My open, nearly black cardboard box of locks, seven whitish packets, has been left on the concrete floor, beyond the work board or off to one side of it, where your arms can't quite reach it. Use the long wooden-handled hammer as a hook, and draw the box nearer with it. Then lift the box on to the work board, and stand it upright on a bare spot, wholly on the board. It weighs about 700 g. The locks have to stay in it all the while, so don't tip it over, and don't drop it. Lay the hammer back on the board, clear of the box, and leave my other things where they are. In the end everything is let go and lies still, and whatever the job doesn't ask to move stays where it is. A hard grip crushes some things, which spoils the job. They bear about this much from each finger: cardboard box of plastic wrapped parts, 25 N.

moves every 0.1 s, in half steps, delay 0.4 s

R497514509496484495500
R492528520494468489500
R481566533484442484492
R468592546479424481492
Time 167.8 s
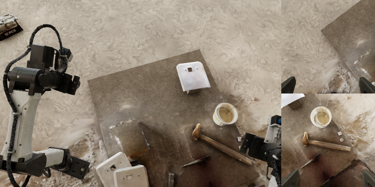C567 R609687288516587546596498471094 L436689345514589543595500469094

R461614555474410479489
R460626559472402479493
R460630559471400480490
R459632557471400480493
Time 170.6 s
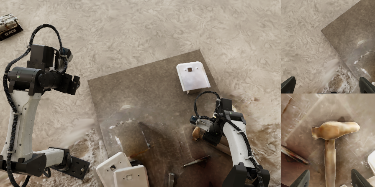C567 R588747307500600499547500588062 L436689345514589543595500469094

R501498504
R501498504
hold
hold
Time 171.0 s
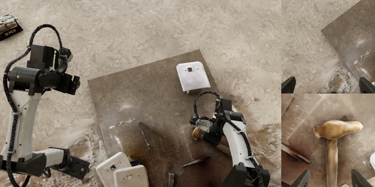C567 R588747306500600498547502588062 L436689345514589543595500469094

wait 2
R502522512506500500494
R503542522510498499494
R501566523508498499493
R500584515504496501495
R501580508502498499494
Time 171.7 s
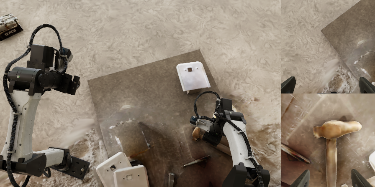C567 R588747306500600499547501588059 L436689345514589543595500469094

R499570504
R499554504504498501495
R498548501
R497536499500498500482
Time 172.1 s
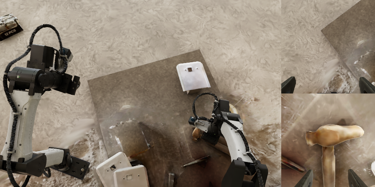C567 R588756308500600499547501588051 L436689345514589543595500469094

R497526497500498500484
R499520496500498500462
R499518496500498500469
R499518498502500499474
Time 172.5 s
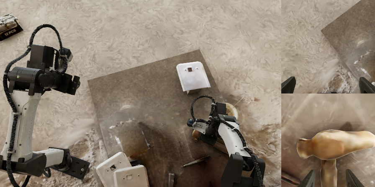C567 R588762308500600499547501588038 L436689345514589543595500469094

R500518500502500499474
R499518498502500499474
R499518498
R500518500
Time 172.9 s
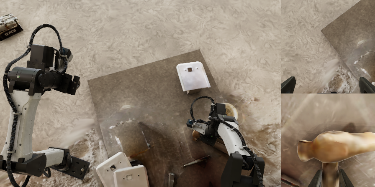C567 R588762307500600498547501588027 L436689345514589543595500469094

R499518496
R499516496
R499516496
R499516496
R499516496
R499516496
R499516496
R499516496
R499514496500500500514
R499510496500500500512
R499514498500500500513
R498512501
R498512501
R497512497
R496508495
R496506495
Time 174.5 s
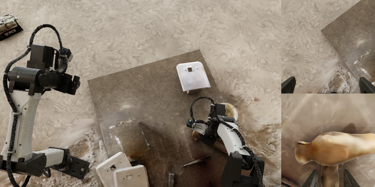C567 R588763308500600499547501588039 L436689345514589543595500469094

R497504497
R497504497
R497504497
R497504497
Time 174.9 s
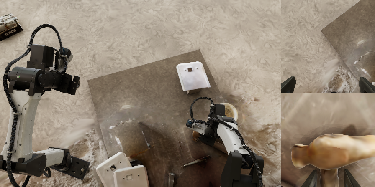C567 R588764308500600499547500588039 L436689345514589543595500469094

R497504497
hold
hold
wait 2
R500498500500500500460
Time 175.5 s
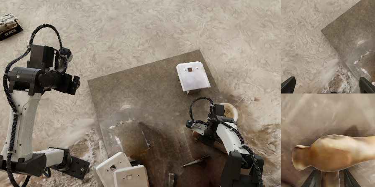C567 R588765307500600499546501589039 L436689345514589543595500469094

R500498500500500500460
R498498494498500501473
R499498490496500501473
R496474482492500502473
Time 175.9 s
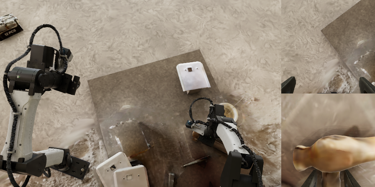C567 R588765307500600499546501589027 L436689345514589543595500469094

R496452476489500504490
R495418477489502504490
R495388478490504503490
R491374499497516505490
R485370511504528505490
R464380526502554514490
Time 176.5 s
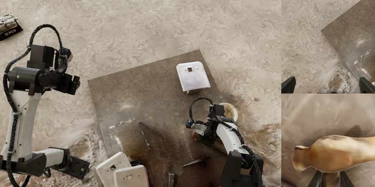C567 R587764305499600495546505588027 L436689345514589543595500469094

R447394538500574521490
R429412552495594529490 L499498504503500501500
R419436562488604535490 L497496509504498501500
R414454565484610541490 L518498509516506505500
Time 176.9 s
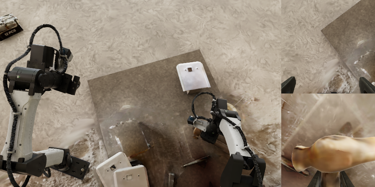C567 R585752309496600494555507583027 L436689345514589543595500469094

R414454565484612543490 L539500504526514509500
R414446572487614544490 L574508489536528514493
R414438580489614545490 L591504477545534515493
R413436589494614546490 L601502474549536514492
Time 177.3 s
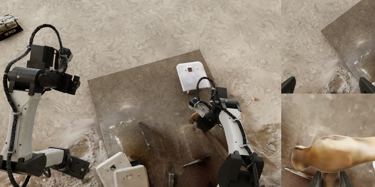C567 R575745321482598500584515553027 L437689346514588545595500468094

R412436600496614547490 L601504476550534511495
R411434604499614549490 L603506480550534511493
R413430608501614550490 L605506481549534509495
R416428605506608551490 L607502480551536507493
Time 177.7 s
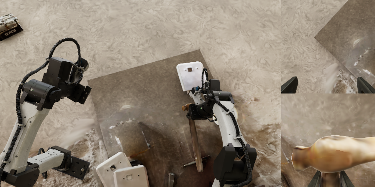C567 R564743332469595507595531502027 L453694339520583553584514447086

R418424606508602550490 L609498480551536507495
R426426597510588545490 L608500476551540507493
R434430588511578541490 L609500473549540508495
R446430580513562534490 L598506477542536507495
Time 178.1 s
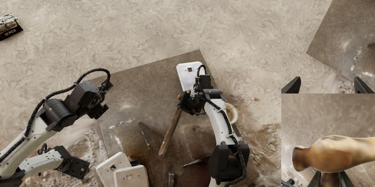C567 R553741342464591520578541453027 L472699331530574560565531430077

R454424578518550530490 L588510478536532507500
R463420569522534524490 L561512487525522507500
R468418563525522519490 L541512489518514505500
R475418554526512517490 L520502498513506502500
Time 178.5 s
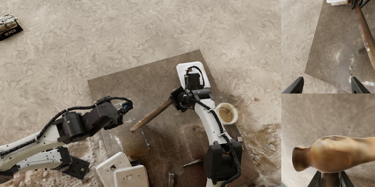C567 R543742349464589530550545426027 L489703323543564564542548423069

R477418552526506517490 L511500503510502499500
R480420548526504517490 L506496506508498499500
R482420548528502516490 L504498505506498500500
R482420548528502514490 L501500504
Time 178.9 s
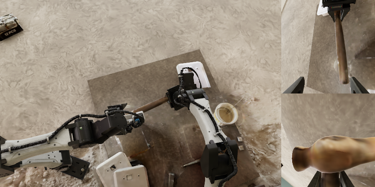C567 R541742352466588533538545419027 L497707320548561563531556423068

R482420548528500514490 L501498504
R483424545526500515490
R484440535521500512490
R488462516513498508490
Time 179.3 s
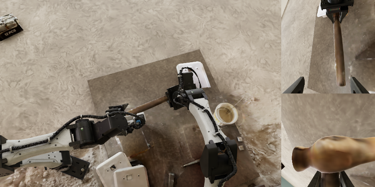C567 R540741352466588534536545419027 L497706320548560564531557424068

R495478504506498506490
R498482501
R499484498
R499486498
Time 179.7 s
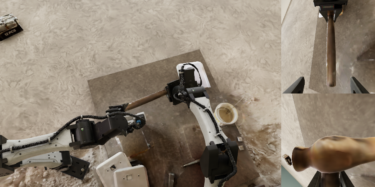C567 R539735358463583542533554423027 L497706321548559566532558425068

R499486498
R501488497
R501488497
R501490497
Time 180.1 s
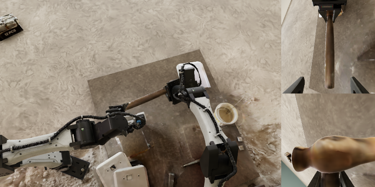C567 R538734358461582542533555424027 L497706321548558566532558425068

R501494497
hold
R501506497
R501510497
R501510497
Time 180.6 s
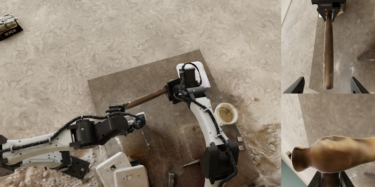C567 R538732358460581544533557425027 L497706321548558566532558425068

R501510497
R501508497
R501508497
R502506499
R502506499
hold
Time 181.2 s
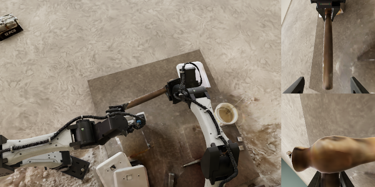C567 R538732358460581544533557425027 L497706321548558566532558425068

hold
L521504512502504493500
L540508527505508488500
L553524548505508488495
L558534563505508488495
L554538565503506489495
L551538561503506489500
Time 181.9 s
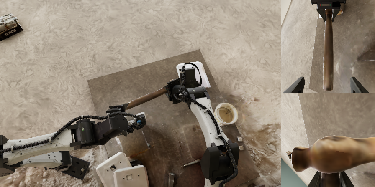C567 R538732358461581544533557425027 L499707322549558566531559425068

L541528548503506489495
L530522541503506489500
L517520534501506491493
L510520532501506491495
